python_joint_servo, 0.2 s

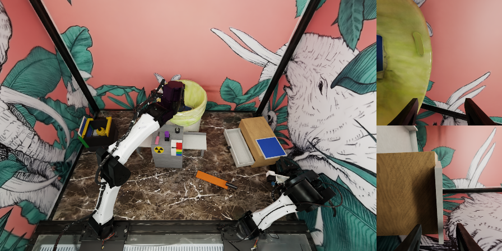R joints -65 111 29 85 -79 -85, 281 -522 139, 97 23 0, 0 -4 100, 45. L joints -38 125 135 -25 -29 -97, 533 -14 378, 95 -16 -25, 25 -3 97, 60. Camera -122 -35 904, 63 -3 -77, -1 -100 3
right.servo_j([-1.131, 1.944, 0.506, 1.491, -1.376, -1.475])
right.gripper.move(0.045)
left.servo_j([-0.665, 2.180, 2.348, -0.442, -0.502, -1.699])
left.gripper.move(0.060)

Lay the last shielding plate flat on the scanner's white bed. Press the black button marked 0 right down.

right.servo_j([-1.046, 1.933, 0.547, 1.410, -1.286, -1.527])
right.gripper.move(0.044)
left.servo_j([-0.664, 2.171, 2.337, -0.451, -0.504, -1.696])
